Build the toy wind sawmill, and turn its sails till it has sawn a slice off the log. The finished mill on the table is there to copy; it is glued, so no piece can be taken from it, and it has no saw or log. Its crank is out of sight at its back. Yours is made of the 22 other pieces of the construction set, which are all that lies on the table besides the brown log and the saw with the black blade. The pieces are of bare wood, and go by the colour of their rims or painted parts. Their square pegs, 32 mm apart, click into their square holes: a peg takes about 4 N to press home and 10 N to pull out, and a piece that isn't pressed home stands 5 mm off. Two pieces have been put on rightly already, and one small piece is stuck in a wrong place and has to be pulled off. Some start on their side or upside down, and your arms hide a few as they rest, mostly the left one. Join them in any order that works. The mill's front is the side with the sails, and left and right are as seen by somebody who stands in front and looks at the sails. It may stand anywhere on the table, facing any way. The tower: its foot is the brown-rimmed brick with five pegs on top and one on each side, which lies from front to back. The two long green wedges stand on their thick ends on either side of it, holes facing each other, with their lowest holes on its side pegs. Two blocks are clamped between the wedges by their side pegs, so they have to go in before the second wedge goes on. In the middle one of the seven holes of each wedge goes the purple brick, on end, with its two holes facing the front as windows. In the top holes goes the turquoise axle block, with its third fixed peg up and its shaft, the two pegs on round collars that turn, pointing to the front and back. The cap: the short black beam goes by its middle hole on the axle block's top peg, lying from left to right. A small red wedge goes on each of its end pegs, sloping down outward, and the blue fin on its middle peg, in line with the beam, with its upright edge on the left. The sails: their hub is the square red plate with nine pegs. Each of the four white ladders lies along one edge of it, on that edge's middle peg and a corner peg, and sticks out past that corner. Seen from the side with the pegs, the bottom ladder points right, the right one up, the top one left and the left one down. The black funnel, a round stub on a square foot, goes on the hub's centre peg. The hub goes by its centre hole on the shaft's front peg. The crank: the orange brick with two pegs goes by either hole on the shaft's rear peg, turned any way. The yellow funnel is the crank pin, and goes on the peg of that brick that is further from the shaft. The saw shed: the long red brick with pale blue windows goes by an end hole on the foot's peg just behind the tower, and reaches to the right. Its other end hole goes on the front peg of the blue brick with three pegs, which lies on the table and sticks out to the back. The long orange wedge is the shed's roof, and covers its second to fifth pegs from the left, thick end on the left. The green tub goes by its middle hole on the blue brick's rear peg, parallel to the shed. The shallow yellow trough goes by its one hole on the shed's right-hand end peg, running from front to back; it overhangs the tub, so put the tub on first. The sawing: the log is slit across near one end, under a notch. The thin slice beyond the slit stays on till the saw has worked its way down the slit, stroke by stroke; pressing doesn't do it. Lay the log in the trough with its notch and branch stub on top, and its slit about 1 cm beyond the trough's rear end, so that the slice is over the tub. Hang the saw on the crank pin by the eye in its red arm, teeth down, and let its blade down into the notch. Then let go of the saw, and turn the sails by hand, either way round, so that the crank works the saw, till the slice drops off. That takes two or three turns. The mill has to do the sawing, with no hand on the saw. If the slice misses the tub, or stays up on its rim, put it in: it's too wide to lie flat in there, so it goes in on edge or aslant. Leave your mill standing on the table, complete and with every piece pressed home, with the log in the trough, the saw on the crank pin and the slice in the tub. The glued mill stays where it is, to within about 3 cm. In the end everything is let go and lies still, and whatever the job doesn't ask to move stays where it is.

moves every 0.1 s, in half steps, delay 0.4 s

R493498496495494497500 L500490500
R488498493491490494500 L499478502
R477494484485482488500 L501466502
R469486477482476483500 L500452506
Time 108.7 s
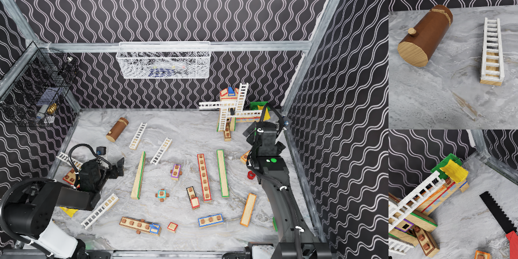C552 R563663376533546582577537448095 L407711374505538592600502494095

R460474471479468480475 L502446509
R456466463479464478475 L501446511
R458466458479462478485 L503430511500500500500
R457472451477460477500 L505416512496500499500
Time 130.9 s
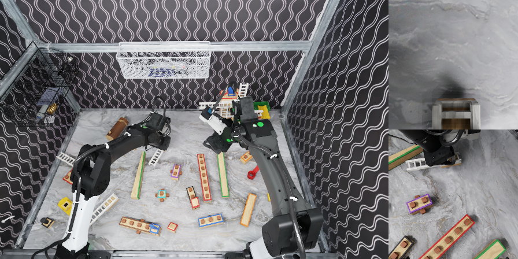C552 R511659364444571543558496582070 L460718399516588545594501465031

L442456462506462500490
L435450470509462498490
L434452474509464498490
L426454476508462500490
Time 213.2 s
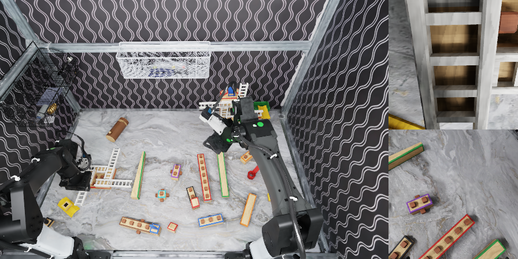C552 R511659364444571543558496582070 L386712339499600500600501495031

L504502501
L501502502
L502504501
L504506501
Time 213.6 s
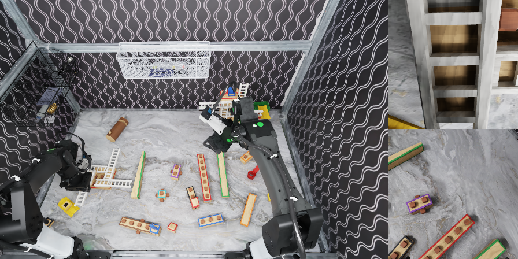C552 R511659364444571543558496582070 L386713339499600500600501494031

L504506501
L504506501
L504504501
L504504501
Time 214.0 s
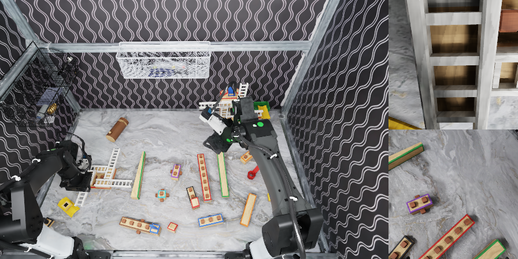C552 R511659364444571543558496582070 L386713339499600500600501494031

L504504501
L503506503
L503506503
L503506503
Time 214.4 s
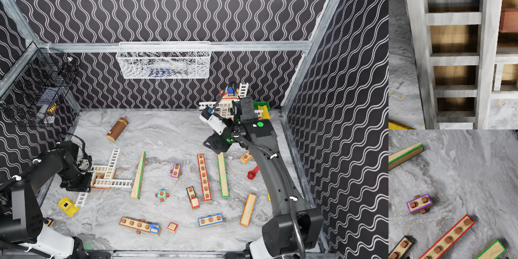C552 R511659364444571543558496582070 L386714339499600500600501494031

L504506501
L504504501
L504504501
L505504503
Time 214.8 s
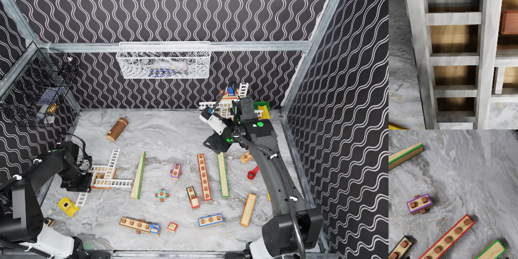C552 R511659364444571543558496582070 L386715339499600500600501494031

L506506502
L506506502
L506506502
L506506502
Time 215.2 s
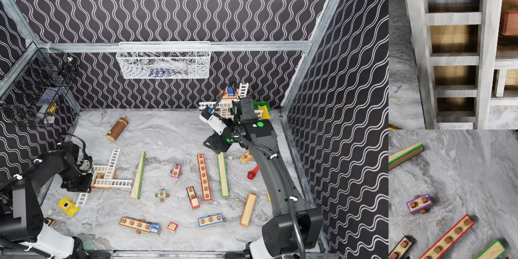C552 R511659364444571543558496582070 L386716339499600500600501494031

L506506502
L506506502
L505506503
L505504503
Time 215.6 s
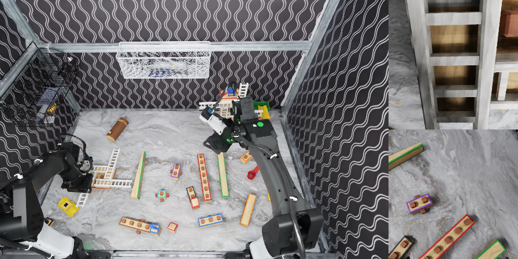C552 R511659364444571543558496582070 L386716339499600500600501494031

L506504502
L506506502
L506508502
L506512502
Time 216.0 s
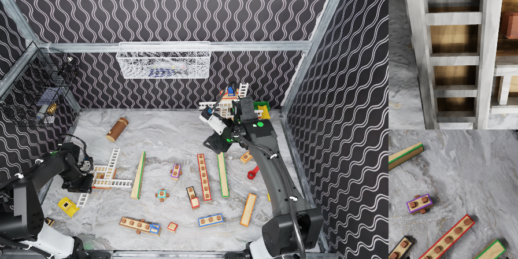C552 R511659364444571543558496582070 L386717339499600500600501494031

L506514500
L506514500
L506514500
L506514500
L506514500
L506514500
L506514500
L506514500
L506514500
L506512500
L506512500
L506512500
L506512500
L506512500
L504508501
L502504501
L500500500
L500496500
L502494499
L505492497498498501490
L504476499
L502460501
L502452501
L501446504
L501448504
L501448502
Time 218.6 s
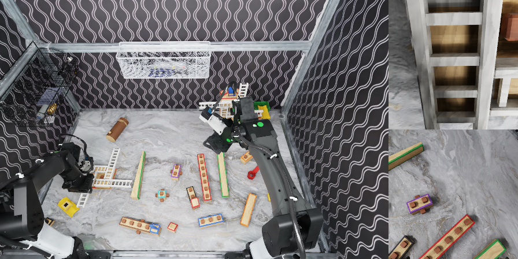C552 R511659364444571543558496582070 L387717339499600499600501494031

L501456502
L501464502506498502490
L501472502506498502490
L501474504506498502490
